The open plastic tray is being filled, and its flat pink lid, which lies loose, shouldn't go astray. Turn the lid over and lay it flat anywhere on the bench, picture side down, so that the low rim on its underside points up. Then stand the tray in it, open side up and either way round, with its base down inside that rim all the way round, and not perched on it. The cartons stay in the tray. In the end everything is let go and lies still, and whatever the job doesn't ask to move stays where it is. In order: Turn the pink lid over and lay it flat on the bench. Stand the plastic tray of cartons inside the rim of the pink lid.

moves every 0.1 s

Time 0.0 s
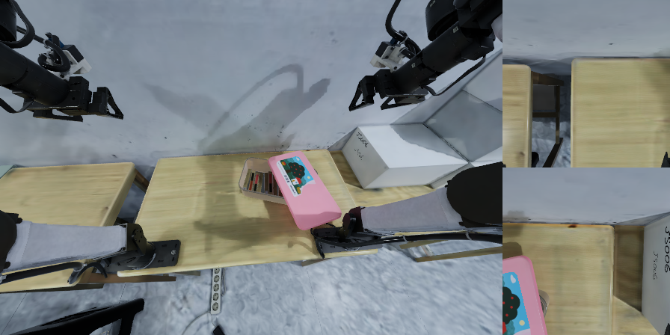C553 R579558350493590544599503511092 L404558339497589546600499508092

L506502500501502502460
L511504499503504503460
L524506498507508507472
L533505495511510511489
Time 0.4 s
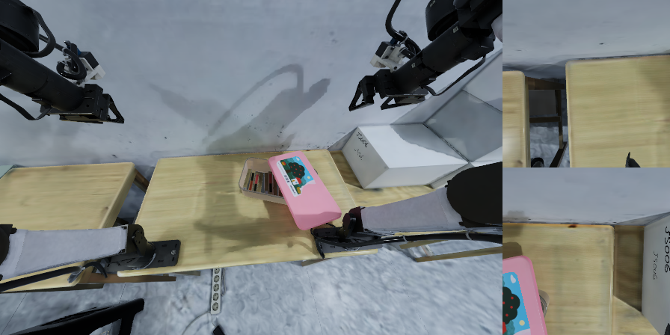C553 R579558350493590544599503511092 L410561340497588548600503499045

L526502493509507509495
L523505492509505509500
L525509495511507511500
L523509494509506509500
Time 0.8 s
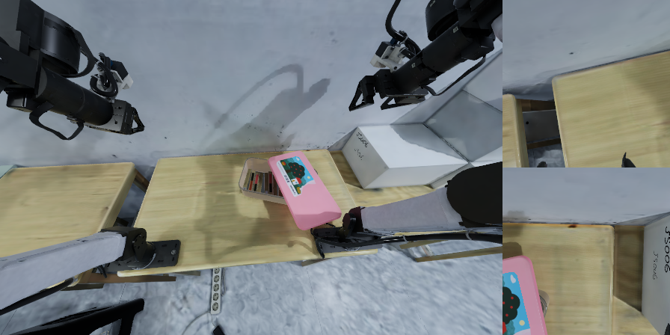C553 R579558350493590544599503511092 L421564338496582556598513488042

L521508492511505510500
L524509494513506511500
L519508494511505509500
L518508494512505509500
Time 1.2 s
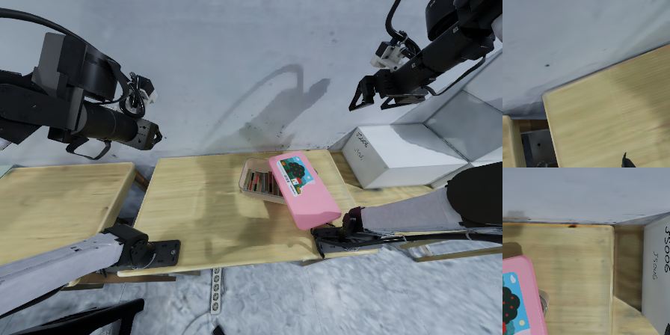C553 R579558350493590544599503511092 L432569336496575566594526476042

L523509494513506510500
L519507494511505509500
L518507494512505509500
L522507493515506509500
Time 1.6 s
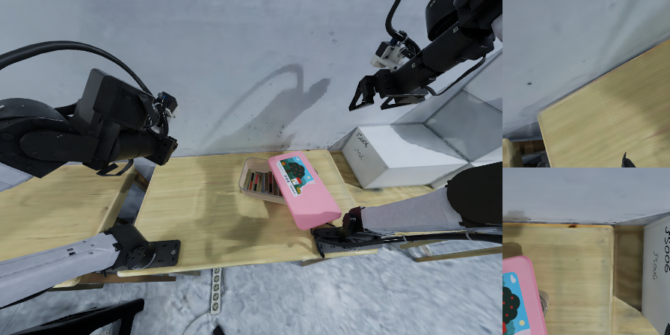C553 R579558350493590544599503511092 L443574333499567574587538467042

L518505493513505508500
L518505492513504509500
L522505491515505509500
L519505492514505507500
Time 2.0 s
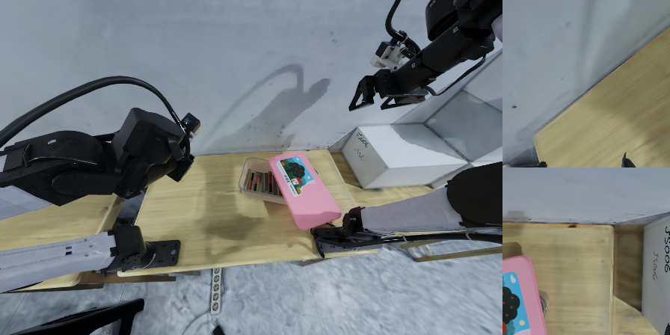C553 R579558350493590544599503511092 L453578330503558582578550462042

L518506491514504508500
L522507489515506509500
L521506489513505508500
L520507488513505509500
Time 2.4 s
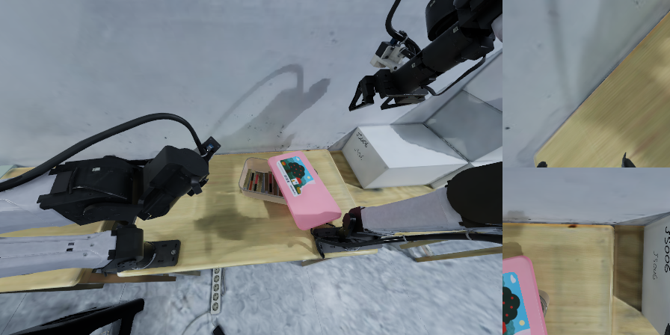C553 R579558350493590544599503511092 L462583325508548587568561460042

L523506487515506508500
L522507487514506508500
L521508485514506510500
L524508483515507510500
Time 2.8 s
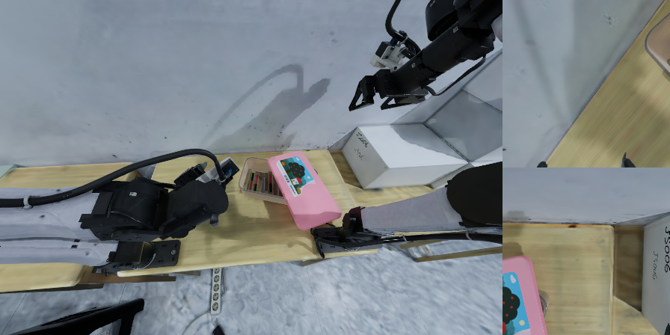C553 R579558350493590544599503511092 L472587319514538591559571461042

L523507484514507510500
L522508482514506511500
L523508480515507511500
L524509479515507510500
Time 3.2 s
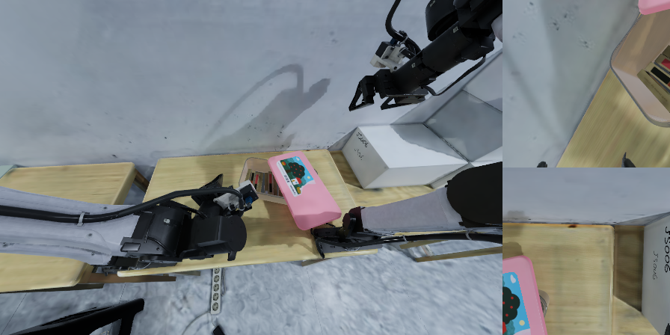C553 R579558350493590544599503511092 L483592312521529593548580464042

L523508479515506511500
L523508477516506512500
L525507475516507512500
L527505474515507511500
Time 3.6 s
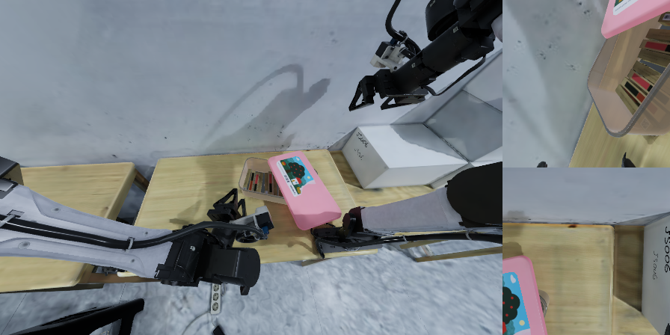C553 R579558350493590544599503511092 L492598304528520594536589471042

L527505474514506512500
L530503473514506511500
L526496479511504506500
L527496480511504507500
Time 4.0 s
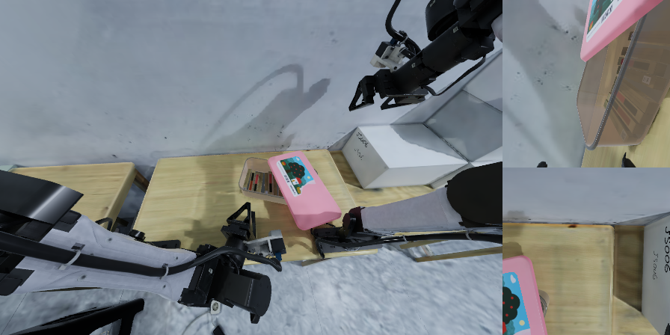C553 R579558350493590544599503511092 L500603296534513593524595478042

L531498479510504508500
L536502474511505512500
L527501479509504510500
L529501481509504510500
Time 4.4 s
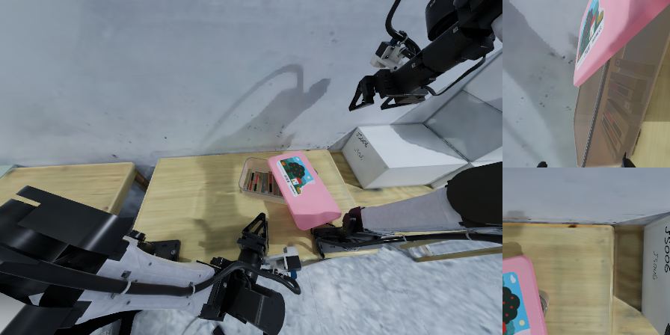C553 R579558350493590544599503511092 L510605290539509592517597483042

L533501481509505510500
L538505478511506514500
L528505482510505516500
L528505484510504517500
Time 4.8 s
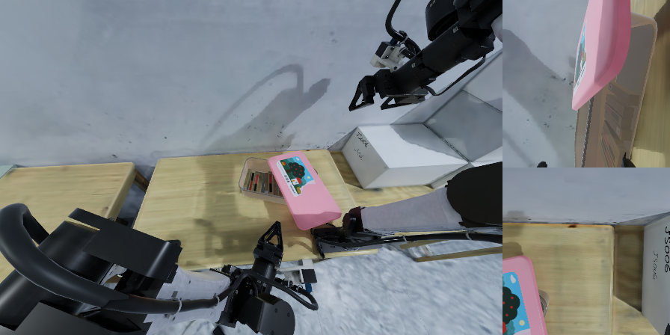C553 R579558350493590544599503511092 L520608285543506590509599490042

L530503485508505511500
L531503485507505509500
L526506487507505512500
L523504488506505511500
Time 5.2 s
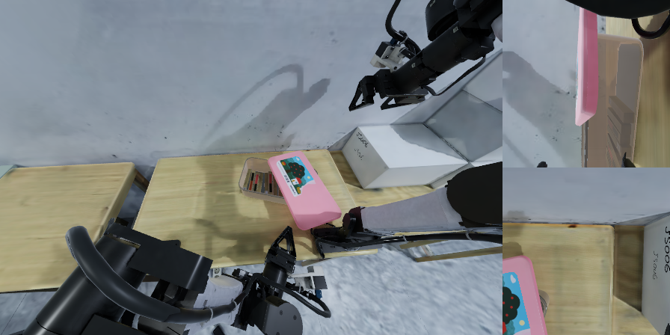C553 R579558350493590544599503511092 L527610283545504589500600496042

L522501489504505506500
L520500490503505504500
L518501491503505504500
L517501491502504503500
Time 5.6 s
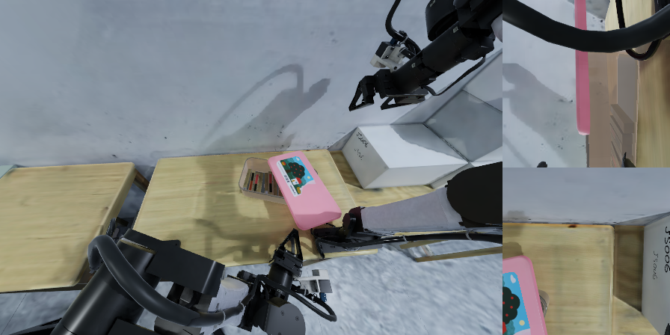C553 R579558350493590544599503511092 L530611281546503589497600499042

L517501491502504503500
L517501492501504502500
L515500493501504501500
L512499494500503500500
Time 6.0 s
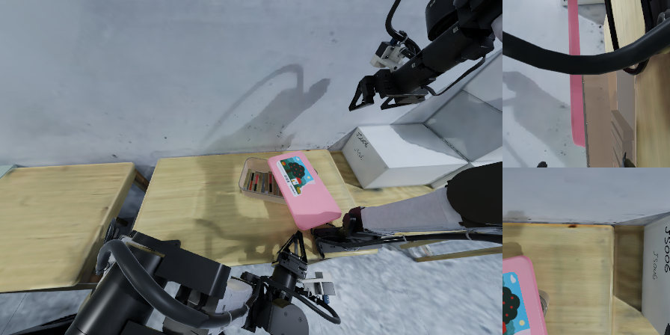C553 R579558350493590544599503511092 L533612280548503588494600501042

L510499494
L509498495
L509498495
L509498495
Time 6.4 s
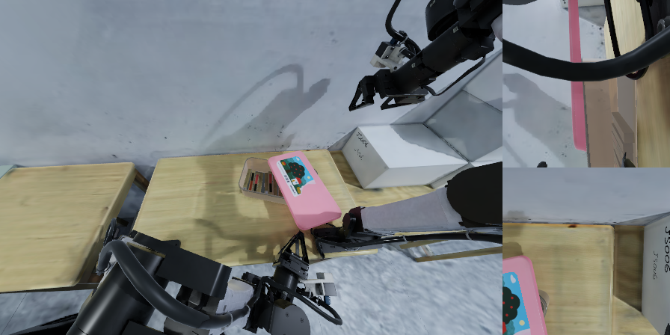C553 R579558350493590544599503511092 L534611280548503588494600501042

L507499496
L504501497
L502501498
hold
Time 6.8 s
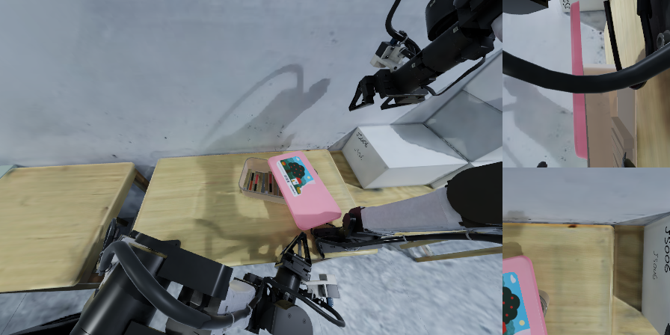C553 R579558350493590544599503511092 L535612279549503587494600500042

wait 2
L501499501
L503499504
L507498511499498499500
L510498519499497498500
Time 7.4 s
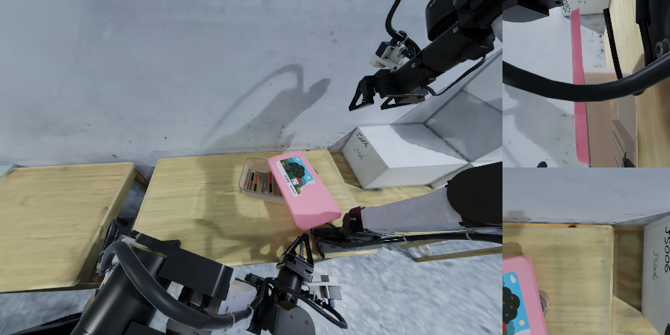C553 R579558350493590544599503511092 L537611279550503587493600500042

L511498525498496497500
L511500530498496497500
L508500525498497497500
L506501518499498498500
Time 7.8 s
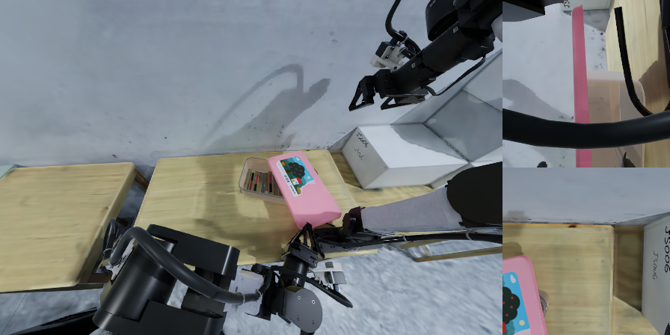C553 R579558350493590544599503511092 L540611286547503588495600499042

L503500512
L502500509
L500499508499498498460
L500498509499498498460
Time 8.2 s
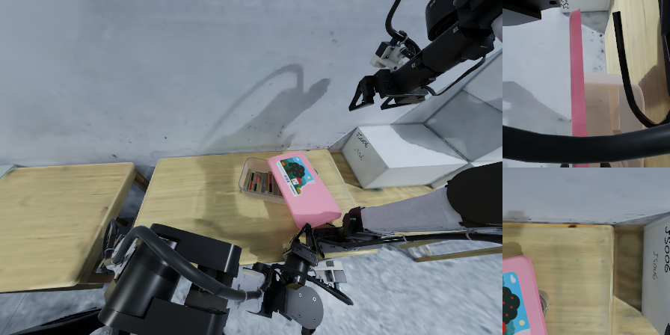C553 R579558350493590544599503511092 L541611286548503588495600499011

L499498509499498498484
L498500509
L498500508
L498500507
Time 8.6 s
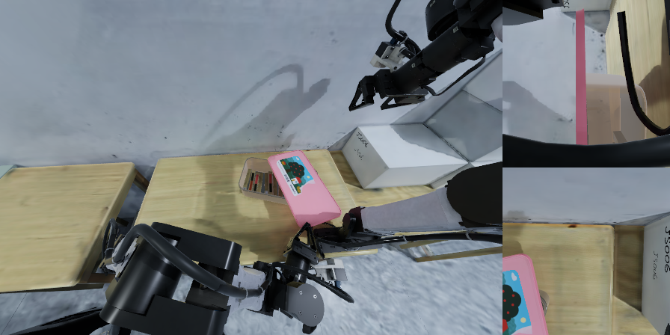C553 R579558350493590544599503511092 L542611287547503588496600498005

L496498505501499500496
L494496503502499501496
L488494500506499505496
L483493496510500508496
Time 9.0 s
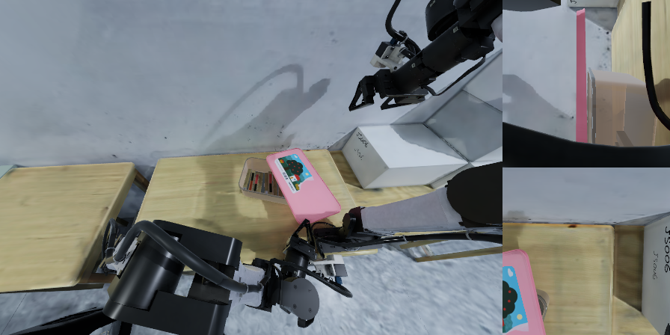C553 R579558350493590544599503511092 L540608289547500589503600499005

L474490496509500510496
L466492496508500514496
L456477499505501512496
L452452499503503504496
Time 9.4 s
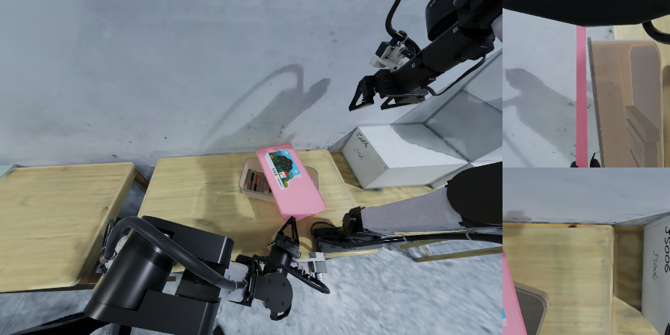C553 R579558350493590544599503511092 L529607291547500588490599505005

L450440501502505501496
L451441502501507501496
L452444503502509502496
L453445503502511499496
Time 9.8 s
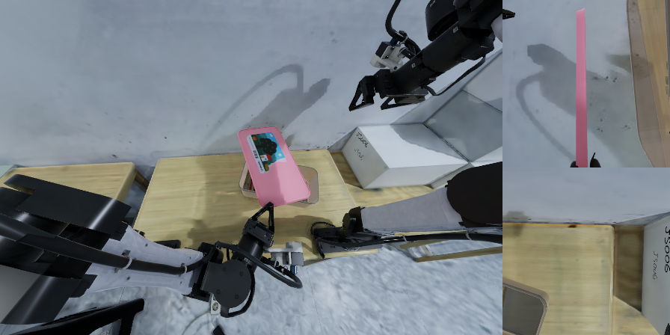C553 R579558350493590544599503511092 L511588294550500587488599507005

L453448504503511499496
L452451504504511501496
L451453505506511500496
L450453506506511499496
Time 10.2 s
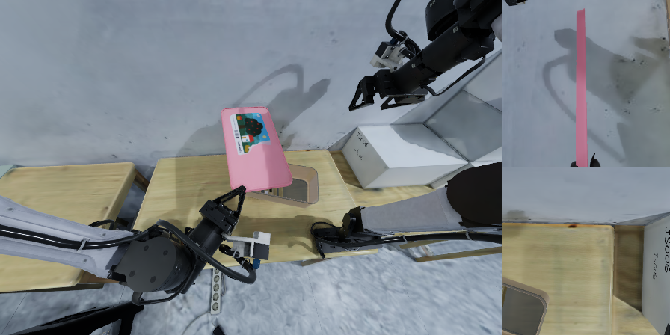C553 R579558350493590544599503511092 L496574297557498582490599509005

L451458506508510500496
L453459505508510498496
L466469502508509499496
L477480500507508500496
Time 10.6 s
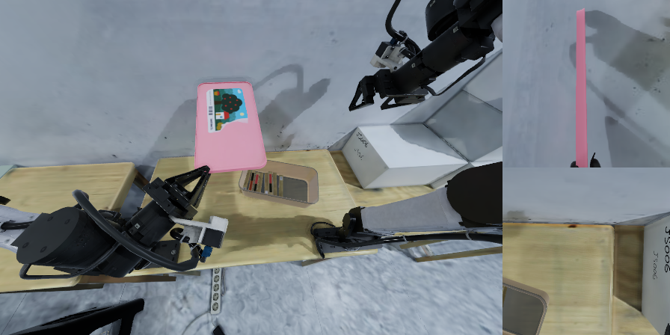C553 R579558350493590544599503511092 L478559300563492577494599515005

L492490497506506502496
L498493496504505501496
L501496495503504501496
L500496496502503500496
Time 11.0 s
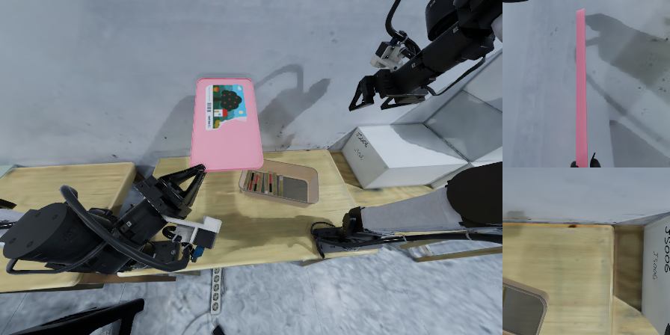C553 R579558350493590544599503511092 L477558300565491575493598518005

L500496497
L500496497
L500497497
L500498498
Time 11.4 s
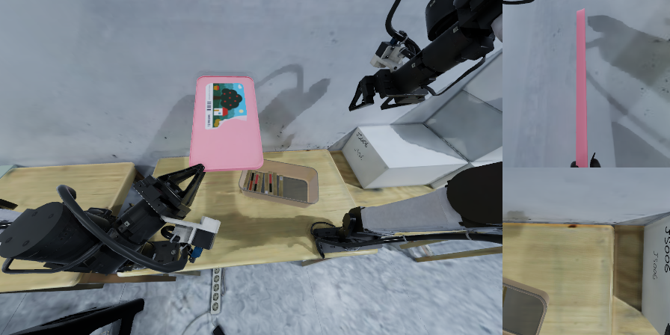C553 R579558350493590544599503511092 L476557300566490574493598519005

L500499498
hold
hold
hold
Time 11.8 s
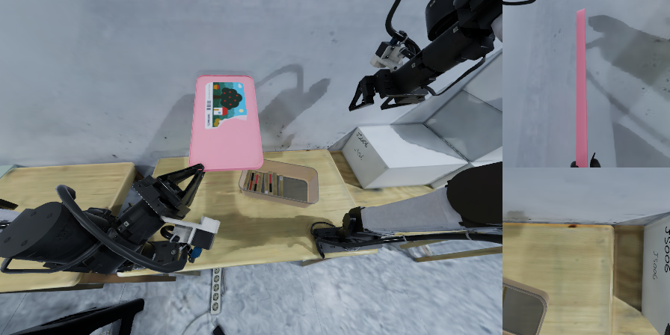C553 R579558350493590544599503511092 L476557300566490574493598520005

L500500499493501491496
L500500500485502483496
L500503500471505469496
L501504500460506458496
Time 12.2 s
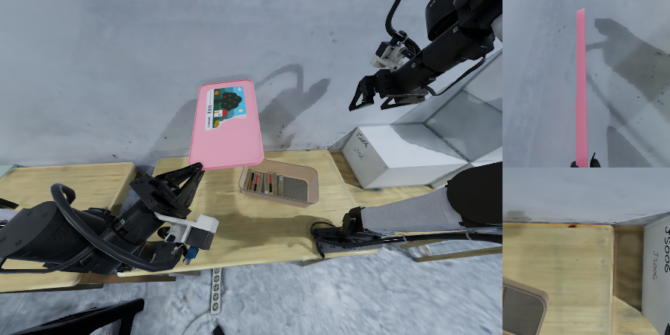C553 R579558350493590544599503511092 L476556299566488574512599505005

L501504500452508449496
L501504500448508445496
L501504501446509443496
L501504501445509442496
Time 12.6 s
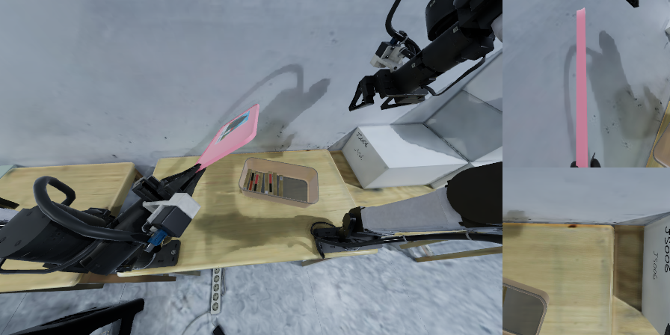C553 R579558350493590544599503511092 L476556300566488574558571460005

L501503501445509441496
L501502500445509441496
L500502501444509441496
L500502501444509441496
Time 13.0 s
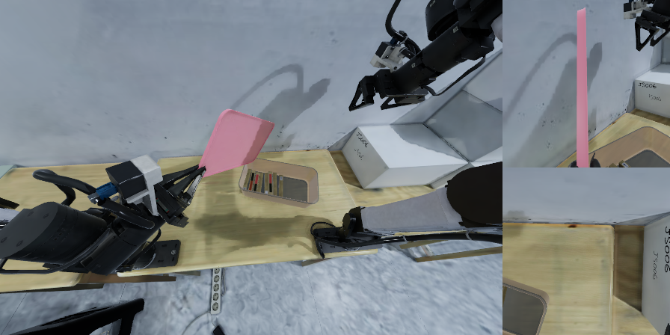C553 R579558350493590544599503511092 L475557300565489575575502434005

L500501501444508440496
L500499501444508439496
L500499501444508440496
L500499501444508440496
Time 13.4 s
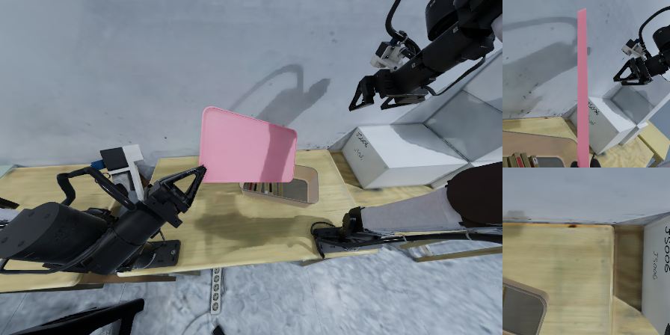C553 R579558350493590544599503511092 L475558300565490575549431447005

L500498501452507448496
L499498501460506456496
L499496509473503473496
L499494516484501487496
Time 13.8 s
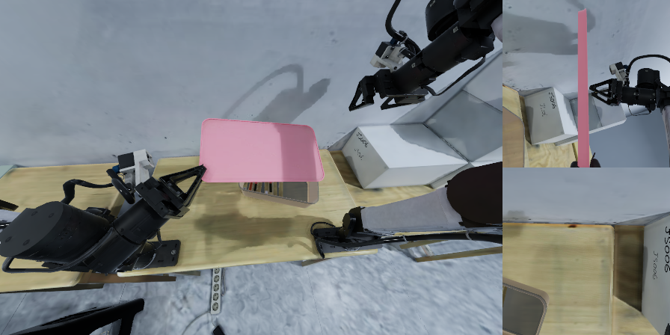C553 R579558350493590544599503511092 L475560302565493576518405475005

L494491526488500497496
L489486532488502500496
L489485530488504500496
L487486522488508499496
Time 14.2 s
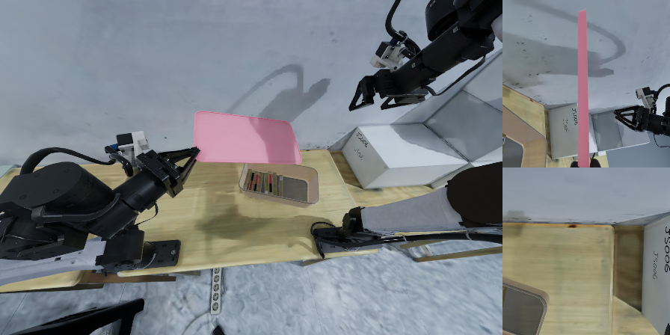C553 R579558350493590544599503511092 L468561315558507581527404488005

L485491517487511501496
L481494516487512502496
L493490504492513498496
L494494497494516500496
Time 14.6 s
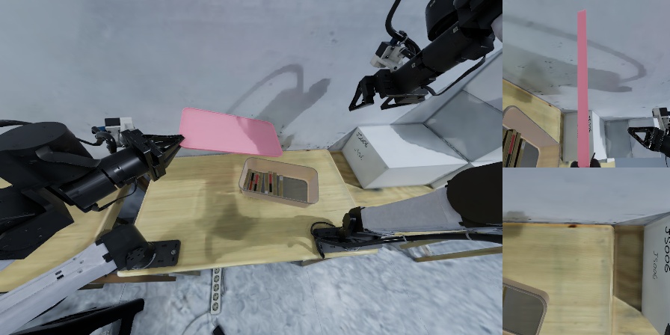C553 R579558350493590544599503511092 L459561323558519579530405501005

L486502497494516505496
L474503503495513508496
L490496497499515505496
L492495493502517503496
